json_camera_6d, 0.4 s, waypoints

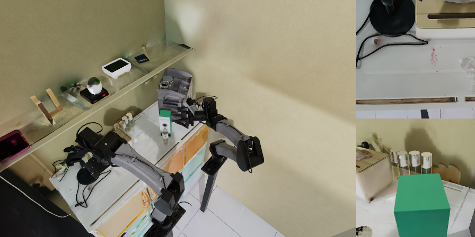R 2 -16 1068, -97 0 23, 17 -69 71, 88. L -296 178 782, -33 37 87, 67 -56 50, 92. Camera 946, 0 -68 -73
{"right": {"position": [0.002, -0.016, 1.068], "rotation": [-0.154, -0.728, -0.668, 0.170, -0.686, 0.708], "gripper": 0.088}, "left": {"position": [-0.296, 0.178, 0.782], "rotation": [-0.666, -0.743, 0.063, 0.667, -0.556, 0.496], "gripper": 0.092}}

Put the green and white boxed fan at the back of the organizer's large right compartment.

{"right": {"position": [0.004, -0.017, 1.068], "rotation": [-0.108, -0.693, -0.712, 0.133, -0.720, 0.681], "gripper": 0.088}, "left": {"position": [-0.296, 0.178, 0.782], "rotation": [-0.666, -0.744, 0.063, 0.668, -0.555, 0.496], "gripper": 0.092}}
